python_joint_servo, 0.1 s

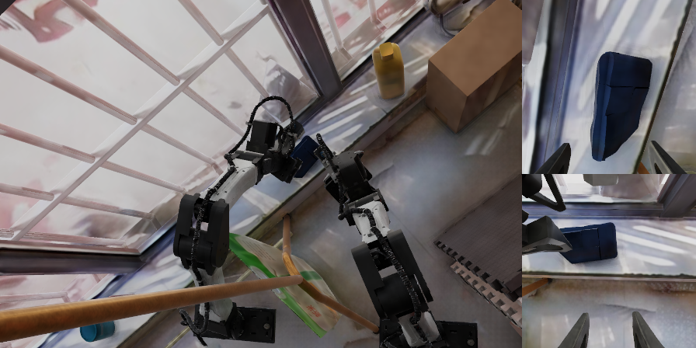R joints 24 113 51 9 -12 -15, 386 -18 129, 46 44 -77, 69 -73 0, 40. L joints -11 127 74 -22 7 22, 426 124 79, 23 -17 -96, -57 -82 1, 70. Camera 154 -202 1429, 16 28 -95, 4 -96 -28
right.servo_j([0.419, 1.973, 0.898, 0.165, -0.212, -0.263])
right.gripper.move(0.040)
left.servo_j([-0.194, 2.223, 1.298, -0.383, 0.120, 0.393])
left.gripper.move(0.070)

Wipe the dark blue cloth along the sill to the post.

left.servo_j([-0.103, 2.121, 1.084, -0.293, 0.149, 0.508])
left.gripper.move(0.076)
